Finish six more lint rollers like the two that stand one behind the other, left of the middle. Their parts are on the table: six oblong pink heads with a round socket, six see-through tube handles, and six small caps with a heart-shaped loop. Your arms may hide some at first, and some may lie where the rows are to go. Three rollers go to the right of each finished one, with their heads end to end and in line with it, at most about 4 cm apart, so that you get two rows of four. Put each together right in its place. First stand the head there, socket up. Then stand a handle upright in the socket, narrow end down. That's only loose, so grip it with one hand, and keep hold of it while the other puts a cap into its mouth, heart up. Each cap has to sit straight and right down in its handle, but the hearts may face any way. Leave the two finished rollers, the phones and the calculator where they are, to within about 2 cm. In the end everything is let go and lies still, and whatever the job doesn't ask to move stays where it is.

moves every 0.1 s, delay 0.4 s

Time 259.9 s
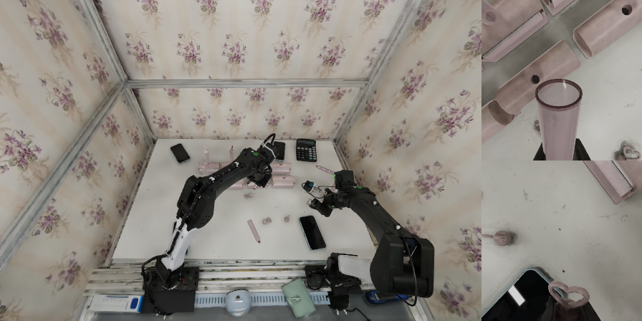C551 R578694351466588532559494581021 L523690376515595527580504441020

R476485521512506520500 L540469538521496486500
R478487518511506519500 L539470537521496486500
R480485518512505520500 L536472542522495486500
R480481519514505520500 L533472546522495486500
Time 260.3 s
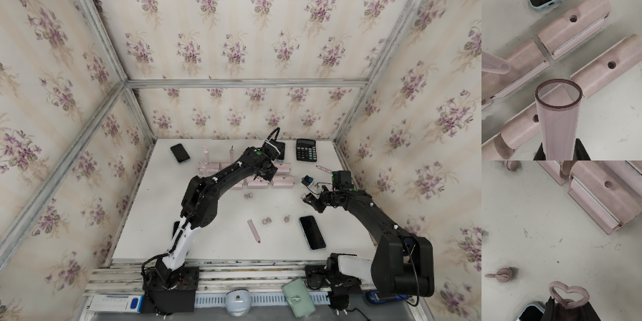C551 R571692357454578542565497576021 L532685385523588542582506443020

R481480519515505520500 L530472548522494487500
R481478520515504520500 L527477551523495487500
R481475523516504521500 L524481553523496487500
R482475523515503520500 L521483549522498488500
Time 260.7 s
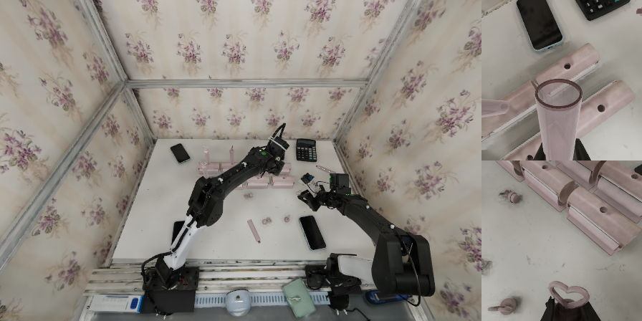C551 R566691361445567550569503572021 L541681394529579554583507445020

R482476523515503520500 L520487543521502487500
R483474522516503520500 L516489537520505487500
R486474518515503517500 L512485529518505488500
R487472516515502516500 L513487520515506489500
